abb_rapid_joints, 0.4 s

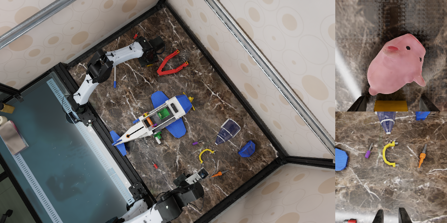R joints -7 66 73 -64 -6 -12, 275 -326 257, 52 5 -85, 8 -100 0, 17. L joints -1 137 110 -61 -1 -75, 465 306 15, 2 2 -100, 96 -28 1, 58. Camera 262 -157 1346, 9 12 -99, 81 -59 0
T_ROB_R: MoveAbsJ [-7.0,66.1,72.6,-64.4,-5.6,-11.6], vmax, fine, tool0;
T_ROB_R: g_MoveTo 17.1;
T_ROB_L: MoveAbsJ [-0.8,137.0,109.8,-61.3,-1.2,-75.0], vmax, fine, tool0;
T_ROB_L: g_MoveTo 58.0;

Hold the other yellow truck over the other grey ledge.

T_ROB_R: g_MoveTo 16.3;
T_ROB_L: MoveAbsJ [-1.1,136.9,108.7,-61.1,-1.3,-75.1], vmax, fine, tool0;
T_ROB_L: g_MoveTo 57.9;
